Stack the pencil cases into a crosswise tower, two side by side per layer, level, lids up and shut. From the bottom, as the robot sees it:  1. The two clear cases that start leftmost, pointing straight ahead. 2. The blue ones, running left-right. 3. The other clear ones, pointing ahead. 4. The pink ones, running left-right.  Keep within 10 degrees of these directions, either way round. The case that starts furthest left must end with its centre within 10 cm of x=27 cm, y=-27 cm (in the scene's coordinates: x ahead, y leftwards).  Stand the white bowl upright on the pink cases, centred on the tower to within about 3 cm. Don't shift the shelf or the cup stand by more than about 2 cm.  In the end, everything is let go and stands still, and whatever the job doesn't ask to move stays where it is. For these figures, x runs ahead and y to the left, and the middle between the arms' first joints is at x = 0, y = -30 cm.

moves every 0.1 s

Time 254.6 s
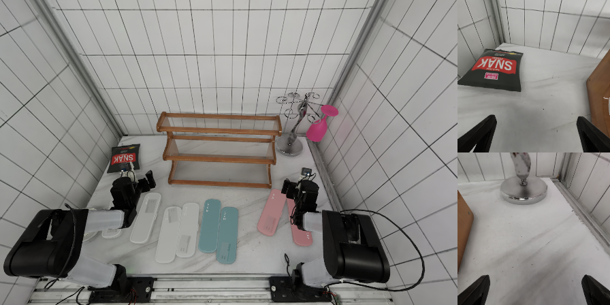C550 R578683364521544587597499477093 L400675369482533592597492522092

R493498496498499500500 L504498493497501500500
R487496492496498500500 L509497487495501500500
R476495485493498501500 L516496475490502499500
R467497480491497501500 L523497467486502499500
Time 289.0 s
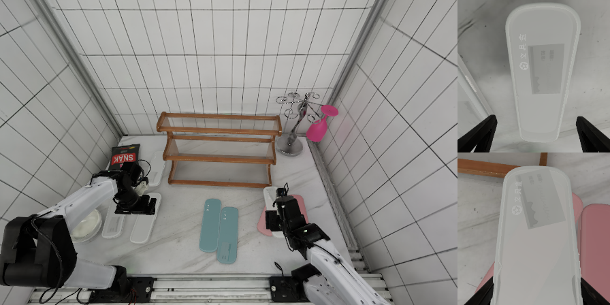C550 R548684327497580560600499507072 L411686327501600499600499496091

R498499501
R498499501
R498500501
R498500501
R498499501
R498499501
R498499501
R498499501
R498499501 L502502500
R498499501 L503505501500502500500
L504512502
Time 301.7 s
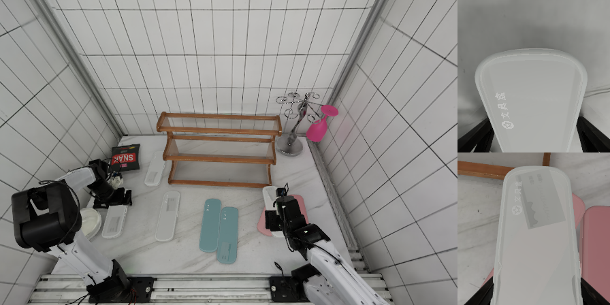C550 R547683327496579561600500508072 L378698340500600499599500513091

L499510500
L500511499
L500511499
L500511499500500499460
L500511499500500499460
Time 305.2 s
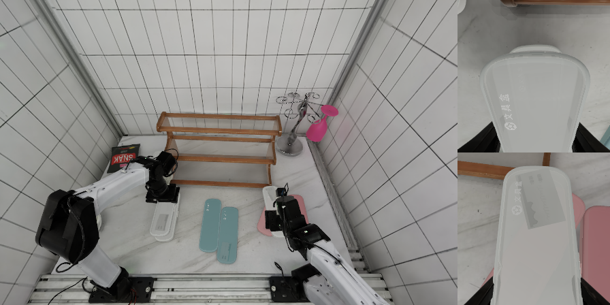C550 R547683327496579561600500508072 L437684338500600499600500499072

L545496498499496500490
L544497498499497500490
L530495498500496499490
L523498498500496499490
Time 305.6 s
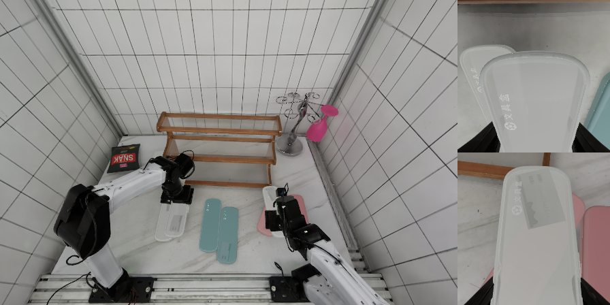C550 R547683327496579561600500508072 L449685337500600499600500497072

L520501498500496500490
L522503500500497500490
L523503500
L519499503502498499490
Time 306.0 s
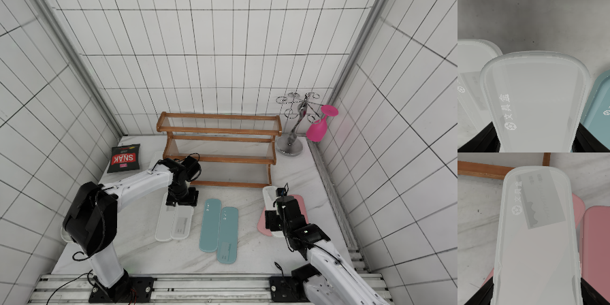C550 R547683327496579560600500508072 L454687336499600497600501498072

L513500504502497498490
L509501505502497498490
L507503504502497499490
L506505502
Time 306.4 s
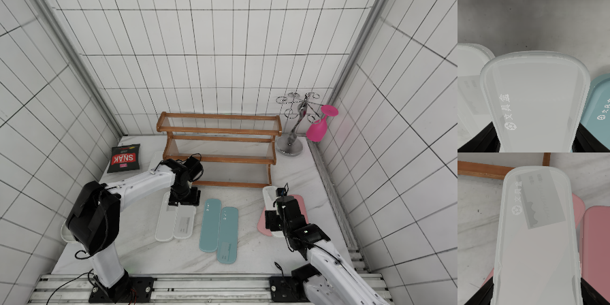C550 R547683327496579560600500508072 L456688337500600498600500499072

L505507501
L504508499
L503506498
L503503498
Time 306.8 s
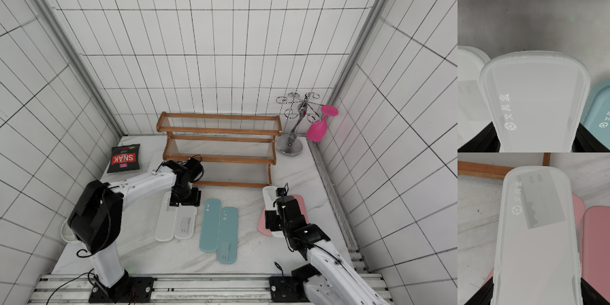C550 R547683327496579560600500508072 L456690338500600499600500499072

L503501498
L503500498
L503500497
L503500497
L502500497
L502500498
L502500498
L502500498
L502500498
L502500498
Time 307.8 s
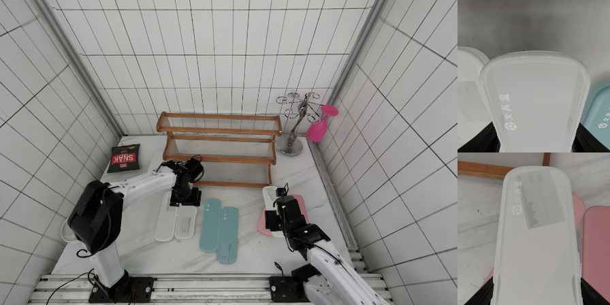C550 R547683327496579560600500508072 L457691338500600499600500500072

L502500498
L501500498
hold
hold
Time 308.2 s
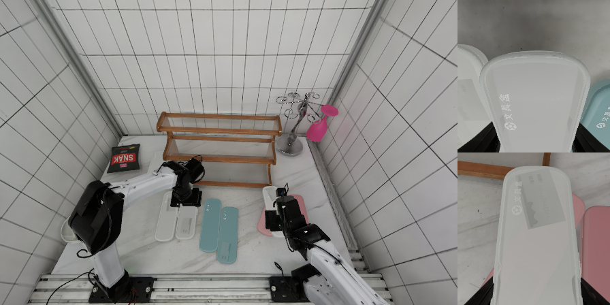C550 R547683327496579560600500508072 L457691337500600499600500501072

hold
L499504500
L499509500
L499514500
L500516501
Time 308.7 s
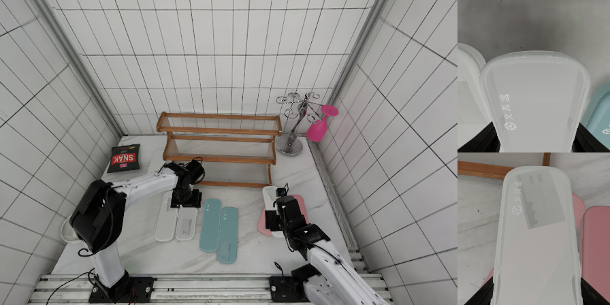C550 R547683327496579560600500508072 L457693337500600498600500501072

L500513502
L501510503
L501507503
L501506503
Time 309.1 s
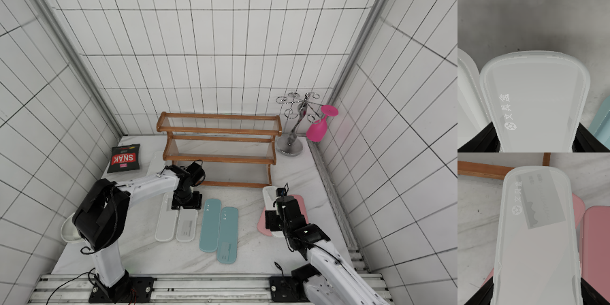C550 R547683327496579560600500508072 L457696337500600498600500501072

L501505502501500499514
L502503502501500499512
L501493502500500500511
L501484501
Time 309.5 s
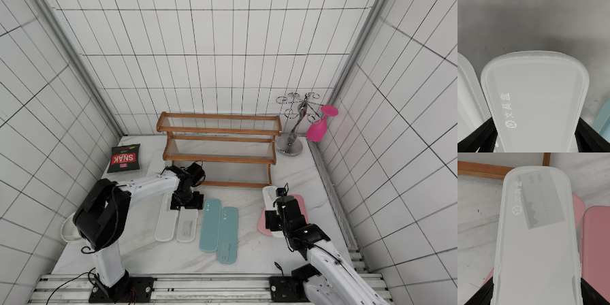C550 R547683327496579560600500508072 L457697337500600498600500501083

L501472501
L501462501
L503464494
L504469487
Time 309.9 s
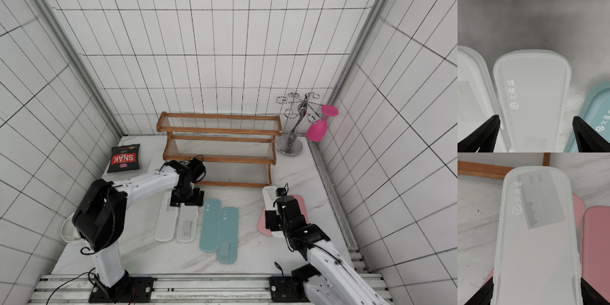C550 R547683327496579560600500508072 L458690337499600497600501501083

L508473473501501499500
L512476465
L510480468
L509484466500499499508
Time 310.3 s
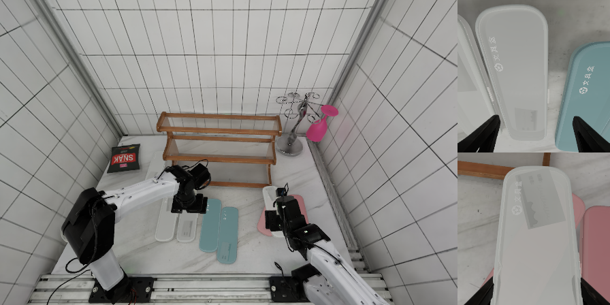C550 R547683327496579560600500508072 L463685327500600498600500497085

L510486464500499499508
L510487460500499500505
L513485458
L513485458
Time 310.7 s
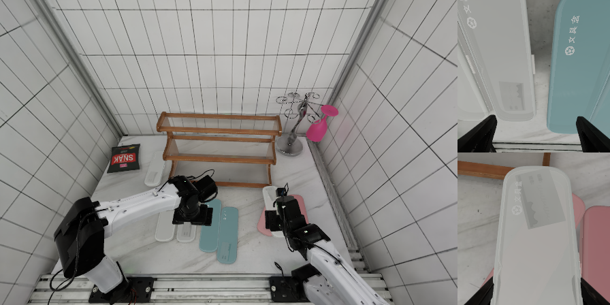C550 R547683327496579560600500508072 L468683315499600498600501495091

L511487460500497499500
L510488459500497499500
L510489459500497499500
L510490459500497499500
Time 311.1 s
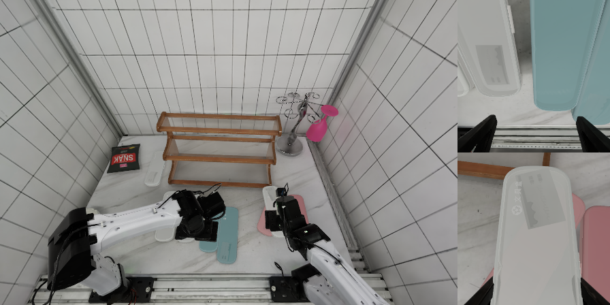C550 R547683327496579560600500508072 L473681302500600499600500494091

L511490459500497499500
L511491459500496500500
L510492461500496500500
L504492475500496500500
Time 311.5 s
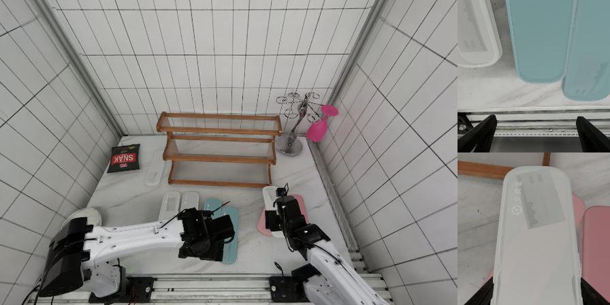C550 R547683327496579560600500508072 L478681288499600499600501492091

L503495480500496499500
L503498483500496499500
L504500481
L505501482
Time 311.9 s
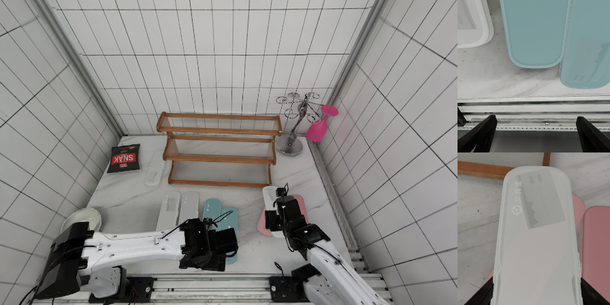C550 R547683327496579560600500508072 L480681282499600499600501494091

L504501488
L503504494
L501507498
L500509499
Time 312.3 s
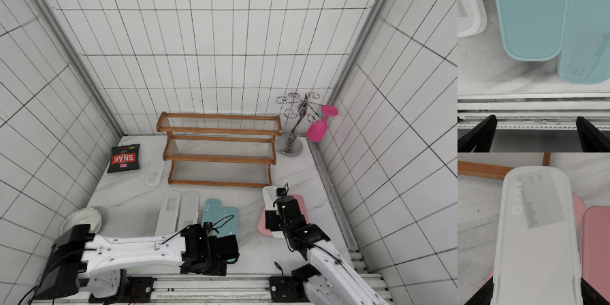C550 R547683327496579560600500508072 L481682280499600499600501496091

L500510500
L501510500
L501509500
L501506500
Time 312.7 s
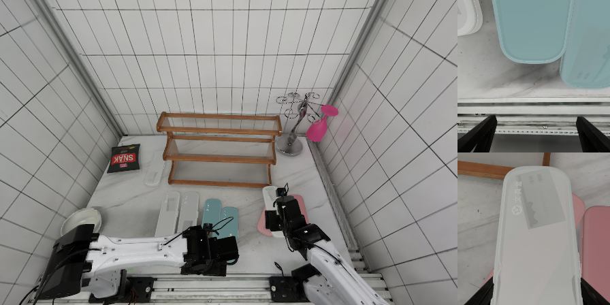C550 R547683327496579560600500508072 L481685280499600499600501496091

L501503500
hold
hold
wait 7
L498503501499501500500
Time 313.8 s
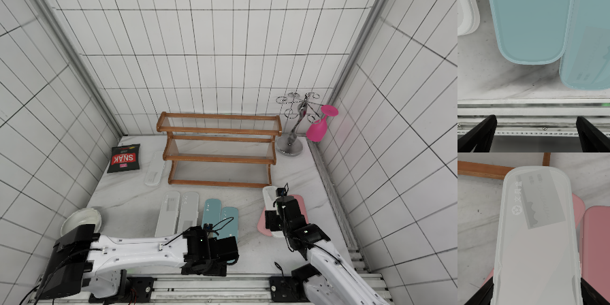C550 R547683327496579560600500508072 L481686280500600499600500496091

L497505502500502500500
L496510502500504500500
L497514503500505499500
L500516504500504499500
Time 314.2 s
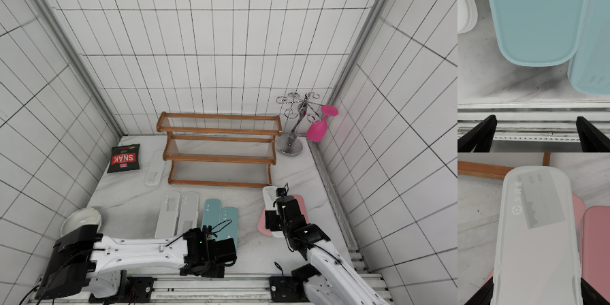C550 R547683327496579560600500508072 L479690279498600498600502494091

L502517504500503499500
L505516504
L504515503
L504511503
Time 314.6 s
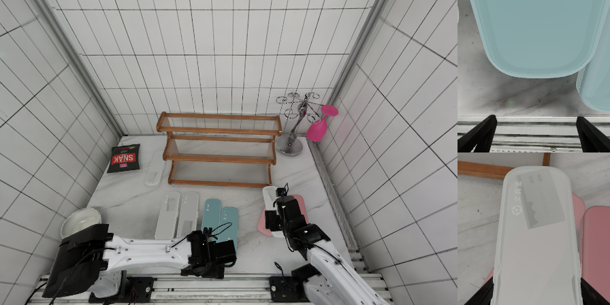C550 R547683327496579560600500508072 L479695279498600498600502493091

L504509503
L504505510
L504502517
L504501525
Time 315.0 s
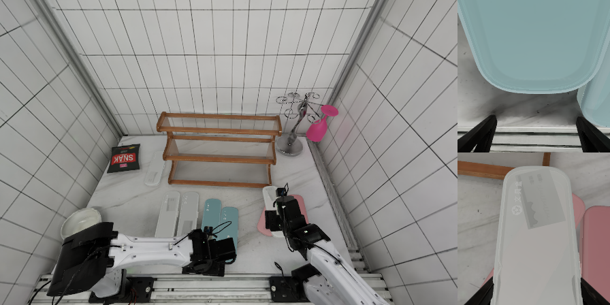C550 R547683327496579560600500508072 L479697282499600498600501494091

L504500529
L505500532
L505500533502503499500
L504500533502503500500
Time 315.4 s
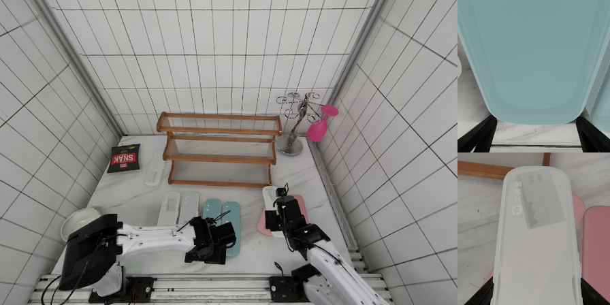C550 R547683327496579560600500508072 L480697290500600496600500495091

L503500531502503500500
L503500526503503500500
L502501522503504500500
L503501520503504500500
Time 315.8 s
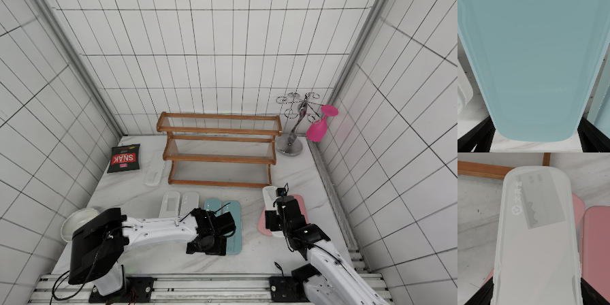C550 R547683327496579560600500508072 L480697296500600496600500495091

L503501520503503500500
L503501520503503500500
L503501519503502500500
L503501518503502500500
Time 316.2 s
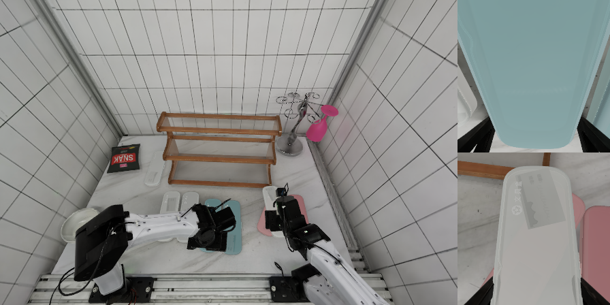C550 R547683327496579560600500508072 L481697300500600496600500494091

L503501518503502500500
L503501517503502500500
L503501514503502500500
L502501511503502500500
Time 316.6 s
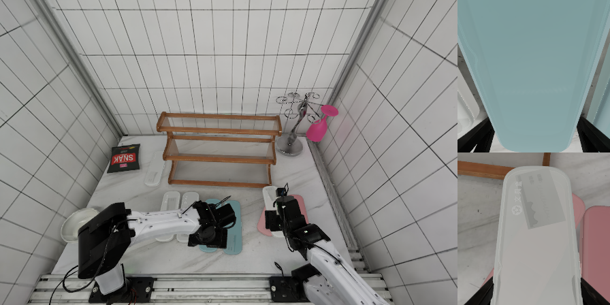C550 R547683327496579560600500508072 L481697302500600496600500494091

L502501510502502500500
L502501510502502500500
L502501510502502500500
L502501509503502500500
